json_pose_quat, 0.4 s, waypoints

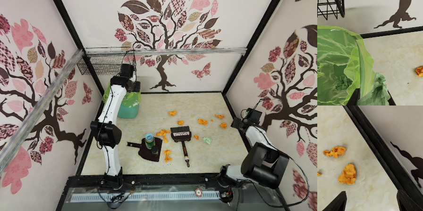R 310 -488 132, 55 -33 -77, -51 -86 0, 70. L 509 208 306, 65 -10 -75, -17 -99 -2, 28. Camera -125 56 888, 63 0 -77, -2 -100 -1
{"right": {"position": [0.310, -0.488, 0.132], "rotation": [0.091, 0.906, -0.249, 0.329], "gripper": 0.070}, "left": {"position": [0.509, 0.208, 0.306], "rotation": [0.023, 0.932, -0.083, 0.353], "gripper": 0.028}}

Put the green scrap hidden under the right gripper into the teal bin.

{"right": {"position": [0.309, -0.488, 0.132], "rotation": [0.091, 0.907, -0.249, 0.328]}, "left": {"position": [0.526, 0.316, 0.322], "rotation": [-0.015, 0.918, -0.042, 0.395], "gripper": 0.000}}
